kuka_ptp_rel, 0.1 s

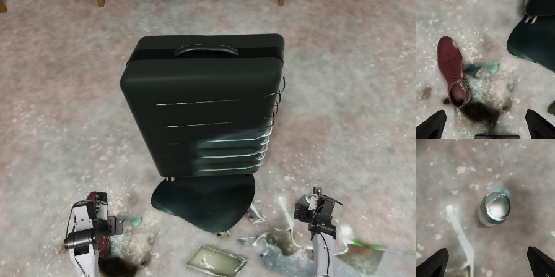R joints -19 84 60 -33 -5 -9, 356 -421 127, 54 -8 -84, -15 -99 -1, 92. L joints 13 76 98 -85 6 12, 269 366 300, 45 0 -90, 0 -100 0, 92. Camera 16 -13 1436, 46 1 -89, 0 -100 -1

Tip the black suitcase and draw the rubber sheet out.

R: PTP_REL {A1 -0.05, A2 -0.09, A3 -0.11, A4 0.05, A5 0.01, A6 0.04}
